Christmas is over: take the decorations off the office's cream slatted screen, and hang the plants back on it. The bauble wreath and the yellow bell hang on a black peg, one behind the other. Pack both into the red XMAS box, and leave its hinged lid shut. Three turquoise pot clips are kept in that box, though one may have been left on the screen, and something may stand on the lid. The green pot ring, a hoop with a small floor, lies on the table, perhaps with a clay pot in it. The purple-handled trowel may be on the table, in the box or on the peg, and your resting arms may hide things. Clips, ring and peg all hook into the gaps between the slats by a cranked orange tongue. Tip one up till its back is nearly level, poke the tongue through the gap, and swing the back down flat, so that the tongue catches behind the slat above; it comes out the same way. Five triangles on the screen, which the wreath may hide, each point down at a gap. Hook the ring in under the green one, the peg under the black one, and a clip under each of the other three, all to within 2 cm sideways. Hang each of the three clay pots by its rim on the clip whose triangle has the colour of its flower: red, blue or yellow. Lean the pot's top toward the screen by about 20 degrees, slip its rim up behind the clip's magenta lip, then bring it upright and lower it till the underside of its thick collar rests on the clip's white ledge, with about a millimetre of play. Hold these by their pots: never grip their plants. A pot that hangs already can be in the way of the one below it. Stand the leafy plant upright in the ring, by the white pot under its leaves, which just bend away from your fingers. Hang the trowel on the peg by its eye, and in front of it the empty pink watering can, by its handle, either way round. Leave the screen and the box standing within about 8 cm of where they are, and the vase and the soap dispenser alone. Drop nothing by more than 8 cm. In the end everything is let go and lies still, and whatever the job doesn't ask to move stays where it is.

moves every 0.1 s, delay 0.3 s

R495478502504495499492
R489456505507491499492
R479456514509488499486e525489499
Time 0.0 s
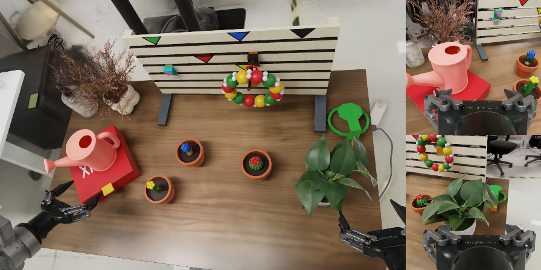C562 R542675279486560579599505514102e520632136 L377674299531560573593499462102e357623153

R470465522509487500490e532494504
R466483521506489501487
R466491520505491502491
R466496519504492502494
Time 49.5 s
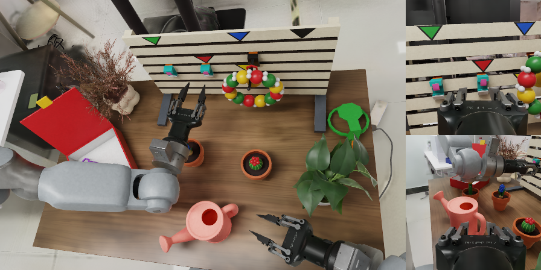C562 R484675269420544541546502589035e592579193 L454667362528510595596506471044e352615288

R513481508500498497500 L488499494499506503500
R516485512500498497500 L489501493499506503500
R521485514500498498500 L486504491498509504500
R530482522501498496500e497485499 L476505494498509506500
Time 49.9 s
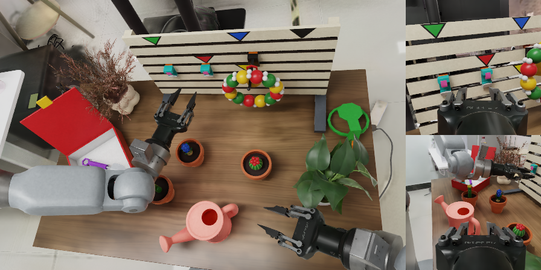C562 R490665272420548537543501590035e590569191 L448668359538516591591511460044e340608282

R520489514500499497500e498490501 L486502495499506504500
R521491514500499497500 L486503495499506503500
R525489514 L485506491498510504500
R532485523501499497500 L474508493499509506500
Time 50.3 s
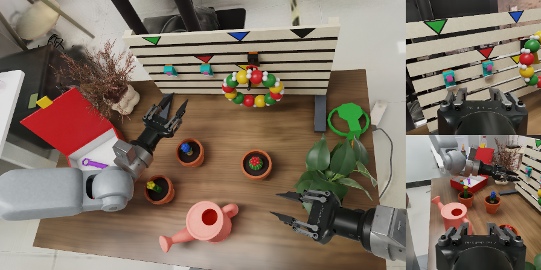C562 R497659278421550534540500592035e589565190 L441670356547521586585515450044e332601276

R522491515 L483504497500506504500
R521490516 L483507495499506504500
R525488516499500499500 L480509491498510505500
R530487520499500497500 L473512493498509506500
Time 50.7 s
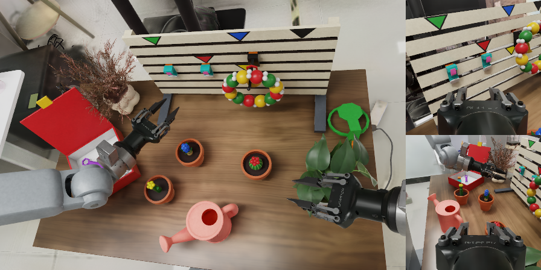C562 R506655283421553532538500593035e589564189 L435673352556525579577519439044e325596268

R528487519 L472511493498510507500
R528486518 L471513489498512508500e486492474
R522489514 L474510494499508506500e490495480
R520490513500501498500 L475510493498508506500
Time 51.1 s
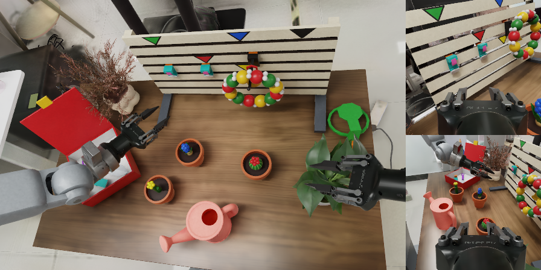C562 R515651289422555530537501593035e589566189 L427677348565532569566522428044e319591261

R519490512 L474511488497511507500
R516491511 L473509494498508506500
R514493509 L474509493498508506500
R514493508 L473509488497511507500
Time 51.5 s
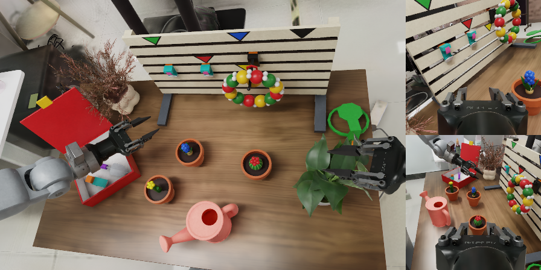C562 R523647293423556530537501593035e590568189 L419681343571540559553524419044e316589253

R512494508 L474507493498508506500
R511495507500500499500 L474506493498508506500
R510495505 L473507488497511508500
R508495506 L474505494498507507500
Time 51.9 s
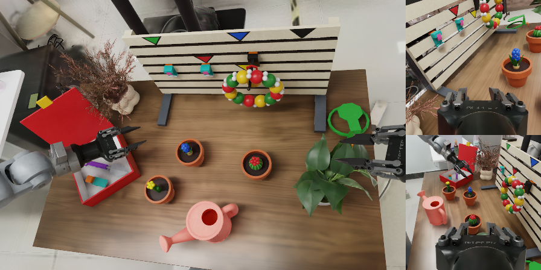C562 R529644297423556531537501593035e590572190 L407686337574550544537525410044e313586247

R507496504 L475504494498507506500
R506496504 L472506486496510508500
R506497504 L475504492498508506500
R504498503 L476503493498508506500
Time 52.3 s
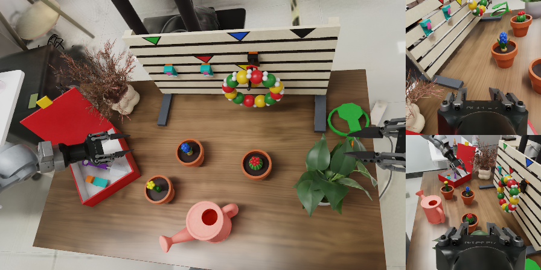C562 R532642299423557530537501593035e591574191 L397690331574559532522523405045e312585244

R504498502 L472506487496510509500
R503498502 L476502492497507507500
R503498502 L476502491497507507500
R502498501 L472504486496509509500
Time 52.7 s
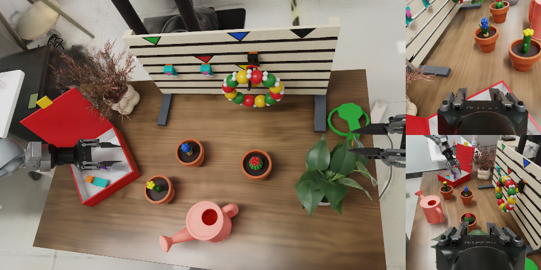C562 R534641300423557530537501593035e591576191 L386693325571569517506519402045e312585243

R502499501 L477502492497507507500
L479501492497506506500
L479502490497508507500
R501499500 L481501492498507506500
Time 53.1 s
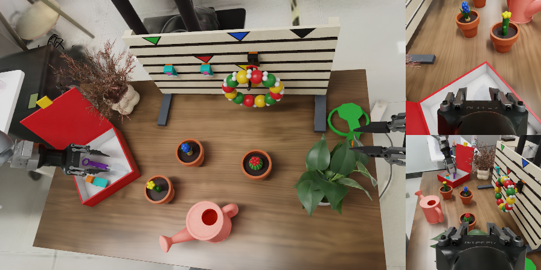C562 R535641301423557530537500593035e591576191 L377695319564576506493513401045e312584243

L488499496499504504500
L490499497499504504500
L491499497498504504500
L492498497498504503500
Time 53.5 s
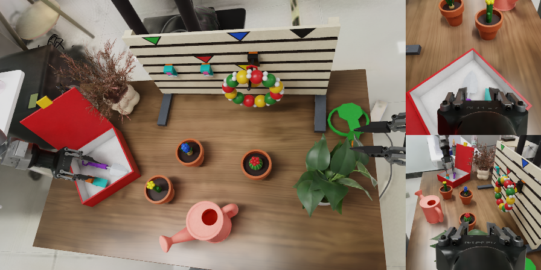C562 R535641301423557530537500593035e591576191 L367696314556583495482507402045e312584243

L494498498499503502500
L495499499500503502500
L496499499500503502500
L497498500500502501500
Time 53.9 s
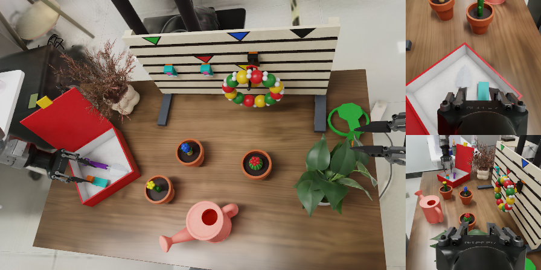C562 R535641301423557530537500593035e591576191 L363696311551585490477502403045e312584244

L497498500499502501500
L496499499499502502500
L498499501
hold
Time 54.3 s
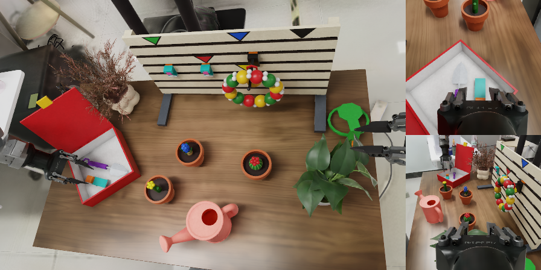C562 R535641301423557530537500593035e591576191 L361696310549586487474500404045e312584244

L502499501
L502498501
L502498501
L501499501
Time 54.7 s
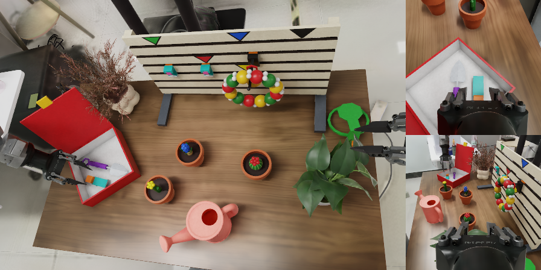C562 R535641301424557530537500593035e591576191 L360696310547587486472499404045e312584245

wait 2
L505510497
L509519495
L509522490
L505513493
L505510495
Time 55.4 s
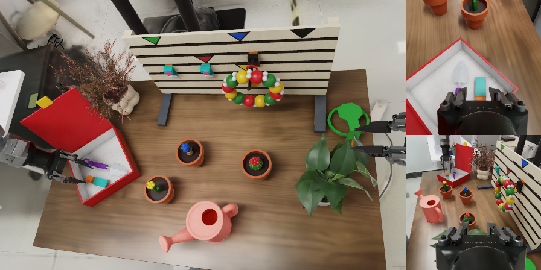C562 R535641301424557530537500593035e591576191 L361698311548587487473500404045e313584245

L506511497
L506512495
L504510496
L503508496
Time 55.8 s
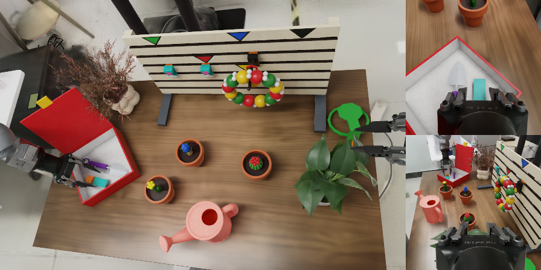C562 R535641301424557530537500593035e591576191 L364703309548587487472500404045e313584247

L502507497
L502507497
L503507497
L502507497
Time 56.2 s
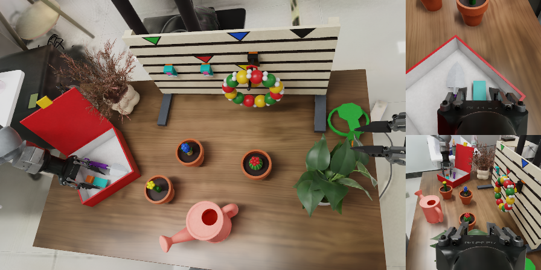C562 R535641301424557530537500593035e591576191 L366706308548587486472500404045e314585249

L501506497500501500460
L500504498500501500460
L499502498499500500467
L499502499499499500475
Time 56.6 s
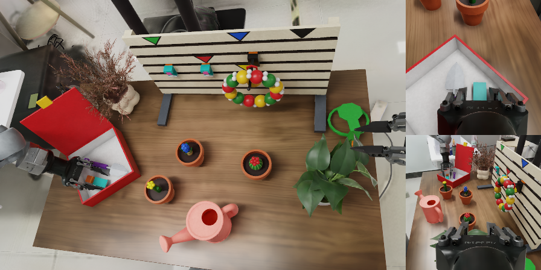C562 R535641301424557530537500593035e591576191 L367708308548587486472500404039e314585250

L499502498499500500475
L499502498500500501475
L499502498
L499502498
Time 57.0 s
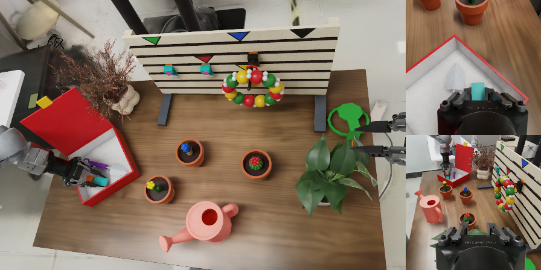C562 R535641301424557530537500593035e591576191 L367709308548587486472500404026e314585251

L499501499
L499501499
L499501499
L499501499
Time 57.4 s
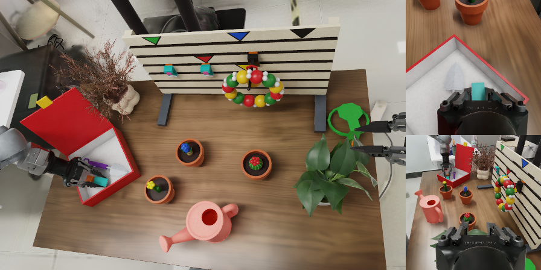C562 R535641301424557530537500593035e591577192 L367709308547587486472500404026e314585250

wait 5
R487500504501500503500 L499486499
R474501507503500506500 L499471499
R465501507503499508500 L503460504
R475503502502499505500 L507471506
R473502503502500506500 L510481506506504497490
R467501505503500508500 L514485505509507497490
R463502504503499509500 L516484507510507497490
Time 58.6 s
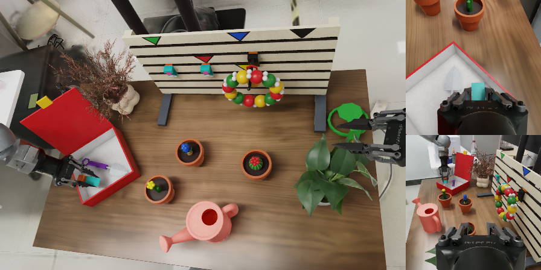C562 R527641304420550532537499593035e592580193 L366700306546587485472499404026e312584244

R463502505504500509506 L519487507511508496490
R462501505504500510506 L519491507511509496490
R462501502503500509500 L519493506510508497490
R463500503503501509500 L522492507511509497490
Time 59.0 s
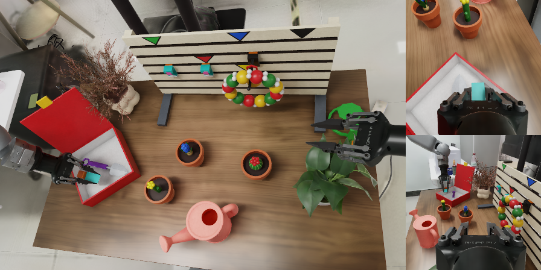C562 R515641306416541535538499593036e592585195 L369695308547588491464510407026e311584240

R461499503503501510500 L523492506512510496490
R467500502503500509500e497528505 L521492505510508496490
R468500501503500508500e495530504 L522492505511509496490
R467498504504502509500 L527491506514512496490
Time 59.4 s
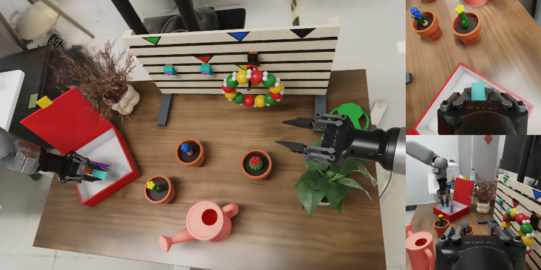C562 R501640309412528539540498592040e592593197 L376694310549587498454524415026e311584238

R466498502503501509500 L531490504515513495490
R469499501502501508500 L531489504515513495490
R474498502502501507500 L530489503514513495490
R477498500502501506500 L531489503514513495490
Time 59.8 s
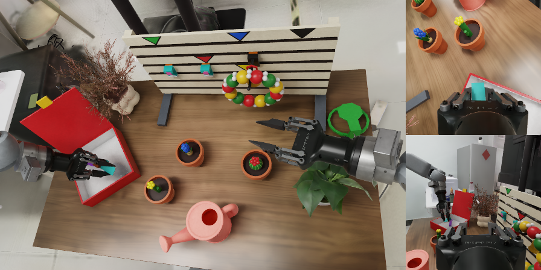C562 R488640310410516541542499591040e590604199 L384692313553584506443541429026e310584236

R482499501502501505500 L531489502514513495490
R484499500501501505500 L531488502513513495490
R487499500501501504500 L530487502513513496490
R488500499 L530487502514513496490
